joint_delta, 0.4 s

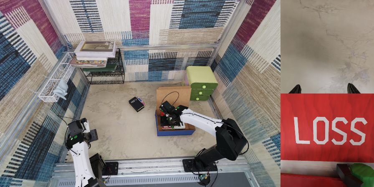R joints 37 88 58 -48 8 36, 258 -142 77, 23 2 -97, 1 -100 -2, 79. L joints 31 45 34 -52 7 12, 178 384 102, 43 11 -90, 29 -96 2, 61. Camera -109 46 883, 63 0 -78, -3 -100 -3

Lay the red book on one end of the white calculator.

R496520463553492490459 L503490500502490502499
